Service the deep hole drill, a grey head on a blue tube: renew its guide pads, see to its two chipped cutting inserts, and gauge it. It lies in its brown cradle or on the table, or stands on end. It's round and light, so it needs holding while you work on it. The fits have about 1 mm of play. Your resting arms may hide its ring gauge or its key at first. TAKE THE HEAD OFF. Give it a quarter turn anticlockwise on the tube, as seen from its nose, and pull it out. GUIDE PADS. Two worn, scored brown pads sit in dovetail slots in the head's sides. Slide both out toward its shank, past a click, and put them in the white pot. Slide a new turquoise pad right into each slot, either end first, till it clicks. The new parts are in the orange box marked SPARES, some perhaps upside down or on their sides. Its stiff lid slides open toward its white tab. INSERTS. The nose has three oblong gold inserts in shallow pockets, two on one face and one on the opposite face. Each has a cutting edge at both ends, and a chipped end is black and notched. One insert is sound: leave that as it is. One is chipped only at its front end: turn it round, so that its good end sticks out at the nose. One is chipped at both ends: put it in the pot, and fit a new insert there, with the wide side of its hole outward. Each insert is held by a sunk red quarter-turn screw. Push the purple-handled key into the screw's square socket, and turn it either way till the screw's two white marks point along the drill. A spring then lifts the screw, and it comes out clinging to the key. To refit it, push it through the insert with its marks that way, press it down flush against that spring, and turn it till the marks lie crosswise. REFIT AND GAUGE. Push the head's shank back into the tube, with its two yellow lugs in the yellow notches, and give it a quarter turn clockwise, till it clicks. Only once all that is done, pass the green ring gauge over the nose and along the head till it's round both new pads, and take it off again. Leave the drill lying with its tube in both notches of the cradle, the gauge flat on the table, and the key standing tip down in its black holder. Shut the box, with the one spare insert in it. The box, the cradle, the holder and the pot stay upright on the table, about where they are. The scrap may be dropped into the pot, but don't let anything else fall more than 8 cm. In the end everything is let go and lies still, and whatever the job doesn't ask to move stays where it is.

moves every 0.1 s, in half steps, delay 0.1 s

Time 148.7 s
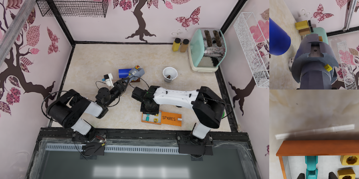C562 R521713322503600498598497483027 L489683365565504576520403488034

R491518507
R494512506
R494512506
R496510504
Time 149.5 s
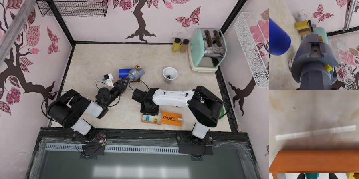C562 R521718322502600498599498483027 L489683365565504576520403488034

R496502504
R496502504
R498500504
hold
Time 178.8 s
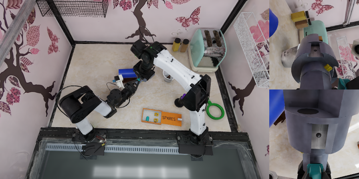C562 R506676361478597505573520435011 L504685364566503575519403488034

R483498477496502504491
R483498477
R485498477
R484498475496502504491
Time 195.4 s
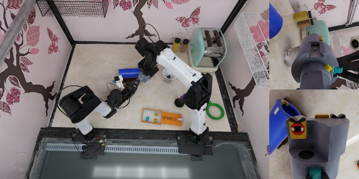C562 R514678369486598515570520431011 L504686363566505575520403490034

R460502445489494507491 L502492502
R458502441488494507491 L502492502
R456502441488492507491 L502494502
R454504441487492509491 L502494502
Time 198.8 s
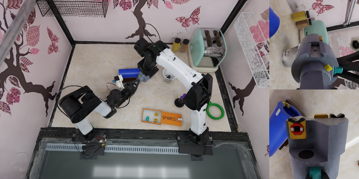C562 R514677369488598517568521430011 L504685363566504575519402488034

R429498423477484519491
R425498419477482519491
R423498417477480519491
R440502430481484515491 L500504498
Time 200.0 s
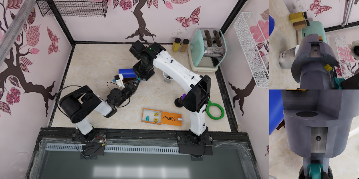C562 R506676362480598510571521433011 L505683364566502575518402487034

R489504479490500503491 L496512498
R489504479492500503491 L498512498
R491506479492500503491 L498510498
R491504479492500503491 L498510500
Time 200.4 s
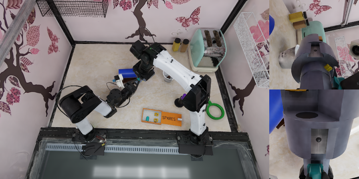C562 R506676362479597509571521433011 L505683364566502575518402487034

R491504481494500502491 L498510500
R495502488 L500506502
R497500490 L500506502
R499500492 L500506502
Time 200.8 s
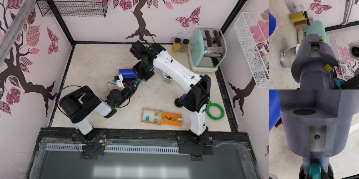C562 R506676361478597507570521432011 L504684364566502575518403487034

R498500494 L500504502
hold
hold
hold
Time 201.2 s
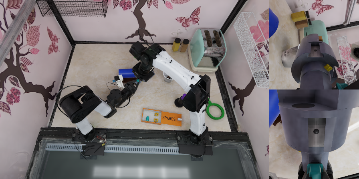C562 R505677360478597506570520432011 L504685364566504575519403488034

hold
R500496502
hold
hold
hold
hold
R500496502
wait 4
R502496502
R502498504
R504496506
R506496506
R507496509502500498491
R507498511
R509498511
R511502511502500496491
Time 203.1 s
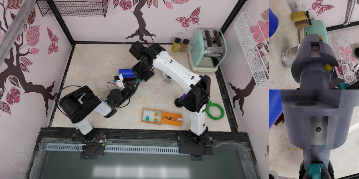C562 R505676360478597507570521432011 L505685364566504575519403488034

R513504511
R515502513
R515502513502500496491
R515502513
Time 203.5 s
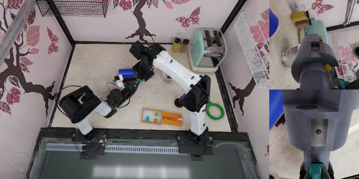C562 R506676361478597507570521432011 L505685364566504575519403488034

R515502513502500496491
R513502513
R513502513502500496491
R511502511
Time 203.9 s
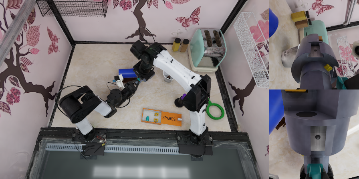C562 R507676362479597508570521432011 L505685364566504575519403488034

R511502509
R509504509
R510504507
R510504507
R510502507
R508502507
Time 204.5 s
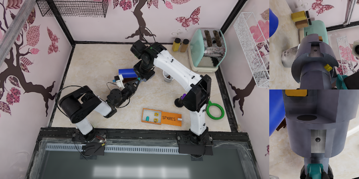C562 R507676362480598509570521432011 L505685364566504575519403488034

R504502502
R502502500
hold
hold
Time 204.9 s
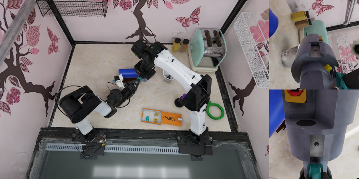C562 R508676363480598509570521432011 L505685364566504575519403488034

R500502500
R500502502
R502502504
R504502506
R505502508
R507504509
R506504506
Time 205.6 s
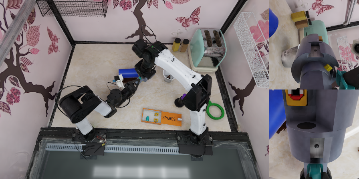C562 R509676364480598510570521432011 L505685364566504575519403488034

R506506506
R505506508
R507506511
R509504515
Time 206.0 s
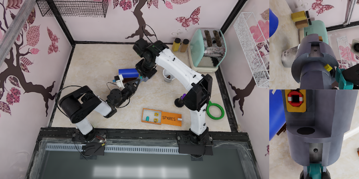C562 R510676364481598509571520432011 L505685364566504575519403488034

R513504519502500498491
R515502521
R515502521
R513502519
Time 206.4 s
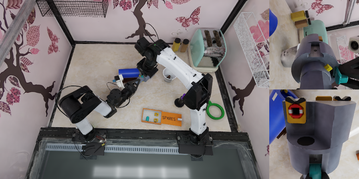C562 R512676366481598509571520432011 L505684364566503575519402488034

R515502521502502498491
R517504523
R520504527504504496491
R522504528506506496491
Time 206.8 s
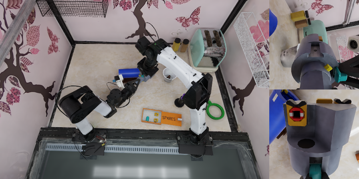C562 R512676367481598508571520433011 L505684364566503575518402488034

R526504532506506494491
R532504534506506494491
R534504536507508492491
R534504536509508493491
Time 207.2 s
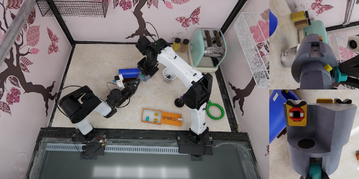C562 R512676367480598508571520433011 L505684364566503575518402488034

R534504536509508493491 L498504498
R534504534509508493491 L498504498
R534506534509508493491 L498504498
R534506534509508493491 L498504498
R534506534509508493491 L498504498
R534506534509508493491 L498504498
R534506534509508493491 L498504498
R534506534509508493491 L498504498
R534506534509508493491 L498504498
R534506534509508493491 L498504498
R534506536509508491491 L498504498
R536506538509510491491 L498504498
R539506541511510491491 L498504498
R541504545511510489491 L498504498
R545504547513512489491 L498504498
R549504551513512487491 L498504498
R551504553515514487491 L498504498
R552504556515514487491 L498504498
R554504558515514485491 L498504498
R554504558517516485491 L496504498
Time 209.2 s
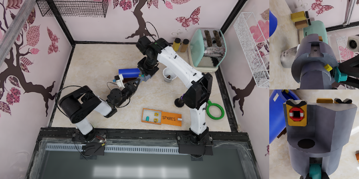C562 R512676367480598508572520433011 L505684364566503575518402488034

R554504558517516485491 L496504498
R554504558517516485491 L496504496
R554504556517516485491 L498504496
R554504556517516485491 L496504496
R554504556515516485491 L496504498
R554506556515516485491 L496504498
R554504558517516485491 L496504496
R554504558517516485491 L496504496
R554504556517516485491 L496504496
R554504556515516485491 L496504496
R549510547515514485491 L496504496
R544516539513510483491 L496504496
R540516537511510483491 L496504496
R538514533511510485491 L496502496
R534512528511510485491 L496502496
R530512524511510485491 L496502496
R527512520509510487491 L496502496
R523512518509508487491 L496502498
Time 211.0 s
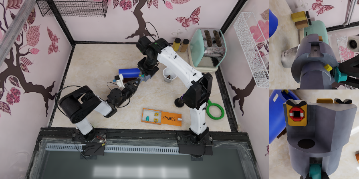C562 R512676367480598508572520433011 L505684364566504575519402489034

R519510513509508487491
R517510509507508488491
R516510507507508488491
R512510503505508490491
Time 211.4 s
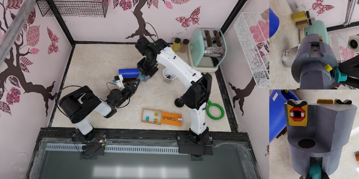C562 R512677367481598508572520434011 L504685364566504575519402489034

R508508501505506492491
R506508496504506494491
R503506492502506494491
R499504490502504496491 L502496502
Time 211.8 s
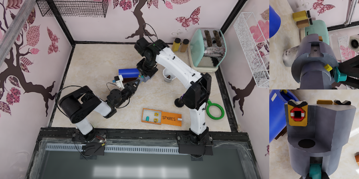C562 R512677367483598509572519434011 L504685363566505575520403489034

R497500488 L504492502
R495500486500504500491 L504492502
R491500479 L504492502
R488500475496502502491 L502492502
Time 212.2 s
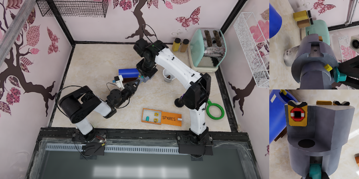C562 R512678367484598510572519433011 L504686363566505575520403489034

R484500471 L502492502
R480500469494500504491 L502492502
R478498468494498506491 L504492502
R478498468494498506491 L504492502
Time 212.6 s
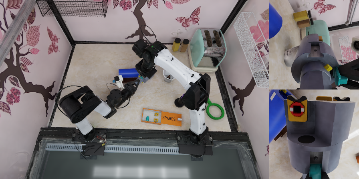C562 R511678366485598511572518433011 L504686363566505575520403489034

R482498471494500506491 L502492502
R484498473494500506491 L502492502
R482494475495500508491 L502492502
R479488477497498508491 L502496500
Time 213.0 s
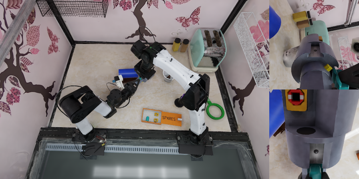C562 R509678364484598510573519434011 L504685364566504575519403488034

R483490481498500506491
R483490481498500506491
R489490487498502506491
R495490492498504506491
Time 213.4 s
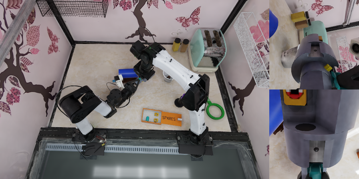C562 R508678363484598510573519434011 L504684364566503575519402488034

R500490498498504506491
R504490500498506506491
R502490498498504506491
R500490498498504506491
R500490498500504506491
R500490498500504504491
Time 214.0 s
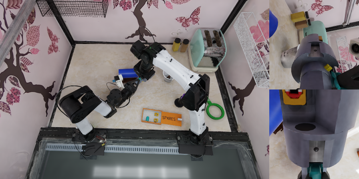C562 R508677363483598509572519434011 L504684364566503575519402488034

R500492496500504504491
R500490496500504504491
R500492498
R500492498
R500492498
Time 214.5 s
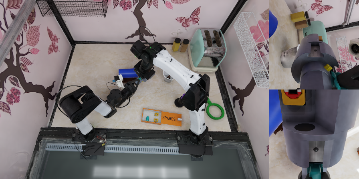C562 R508677363482598509572519433011 L504684364566503575518402488034

R500494496 L500504500
R500496496 L500506500
L498508500
L498510500
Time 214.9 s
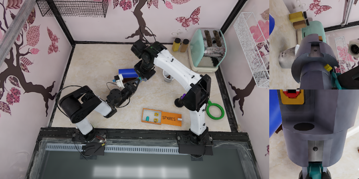C562 R508676363481598509571520432011 L505683364566502575517402487034

L498510500
L498510498
L498510500
L498510500
L498510500
L500508498
L500506498
L498504500
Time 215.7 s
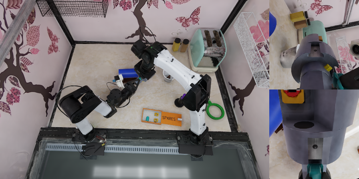C562 R508676363481598509571520432011 L505684364566503575518402488034

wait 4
R500500502
R502500502
R504500504
R504500506
R505500508
R507500511
R507502511
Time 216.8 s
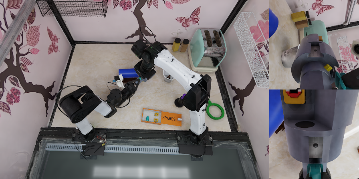C562 R509676363481598509570520432011 L505685364566504575519403488034

R507502511
R507502512
R509502513
R513502517
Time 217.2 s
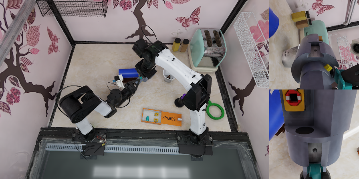C562 R510676364481598509570520431011 L504685364566504575519403488034

R513502519
R517502523504498498491
R520502527
R524504532506502494491
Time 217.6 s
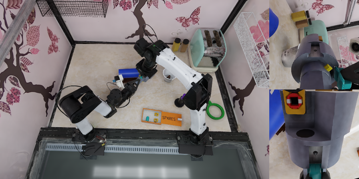C562 R511676365480598508570520432011 L505685364566504575519403488034

R526504532506502494491
R522504528506500494491
R524504530507500492491
R524504530507502492491
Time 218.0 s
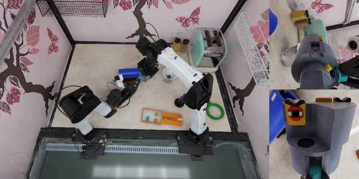C562 R512676366480598508570520431011 L505684363567503574519403488034

R528504534507504490491
R531504540509504491491
R531504542509504491491
R531504544511504491491
